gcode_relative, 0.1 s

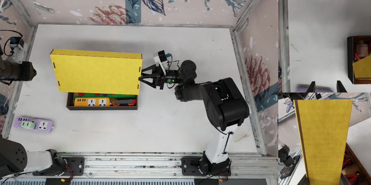R 348 -30 160, 1 100 4, 90 1 -45, 42. L 328 395 211, 41 0 -91, -1 -100 0, 30. Camera -12 -4 847, 38 -2 -92, 0 -100 2

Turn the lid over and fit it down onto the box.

T1 G91 G1 X-0.3 Y0.5 Z0.0 A0.0 B11.5 C0.4 S35.2
T2 G91 G1 X0.0 Y0.0 Z0.0 A0.0 B0.0 C0.0 S30.4
